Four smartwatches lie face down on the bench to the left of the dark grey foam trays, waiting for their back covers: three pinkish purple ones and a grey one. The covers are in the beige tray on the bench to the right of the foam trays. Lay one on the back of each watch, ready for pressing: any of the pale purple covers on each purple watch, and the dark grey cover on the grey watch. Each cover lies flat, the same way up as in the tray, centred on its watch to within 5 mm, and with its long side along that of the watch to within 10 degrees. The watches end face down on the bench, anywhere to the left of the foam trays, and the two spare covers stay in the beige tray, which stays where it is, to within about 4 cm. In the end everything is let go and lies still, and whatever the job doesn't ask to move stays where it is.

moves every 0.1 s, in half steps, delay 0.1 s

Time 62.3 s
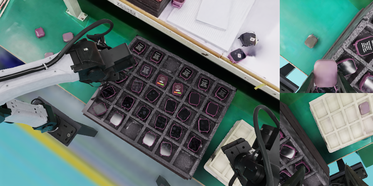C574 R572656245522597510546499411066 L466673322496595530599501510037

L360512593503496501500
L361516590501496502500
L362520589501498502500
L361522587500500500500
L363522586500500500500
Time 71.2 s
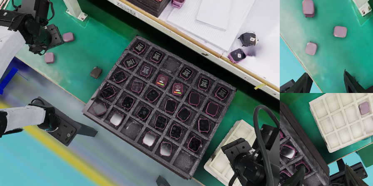C574 R572656245522597510546499411066 L418674349489595529592499539060

hold
hold
hold
hold
hold
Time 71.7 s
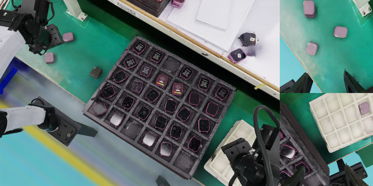C574 R572656245522597510546499411066 L418674349488595529592500539060

hold
hold
hold
hold
hold
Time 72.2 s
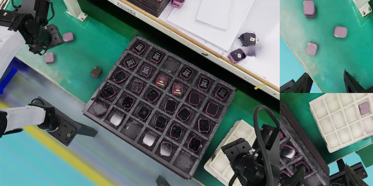C574 R572656245522597510546499411066 L418674349488595529592500539060

hold
hold
hold
hold
hold
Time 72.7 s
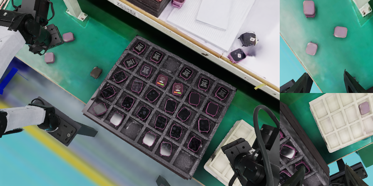C574 R572656245522597510546499411066 L418674349488595529592500539060

done
